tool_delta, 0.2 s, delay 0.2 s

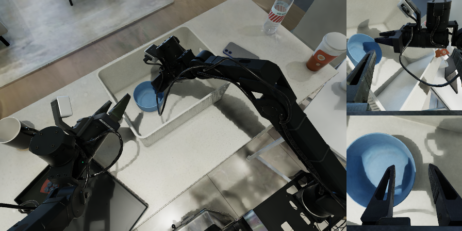R -55 629 415, -50 79 35, 63 5 78, 39. L -141 464 242, 40 16 90, 68 -71 -18, 90. Camera 724, 0 92 40, 100 0 0

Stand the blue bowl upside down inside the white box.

R489500519499498498501 L502498499500501500500
